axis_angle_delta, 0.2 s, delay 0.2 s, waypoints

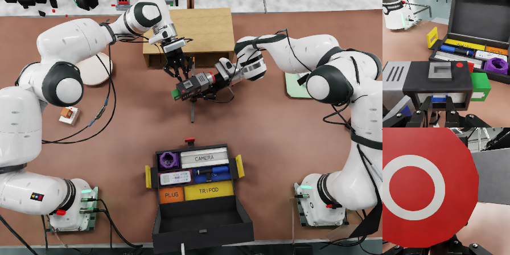R 426 3 110, -45 89 -6, 89 45 0, 27. L 449 39 191, -74 -35 -57, -42 91 0, 22. Camera -57 17 1048, 33 0 -94, -2 -100 0

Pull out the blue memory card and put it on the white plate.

right rotation: 0.54 -0.40 -0.74 0.5; gripper: 0.0
left position: 1.5 0.7 -0.2; rotation: 0.55 -0.51 0.67 0.5; gripper: 0.0
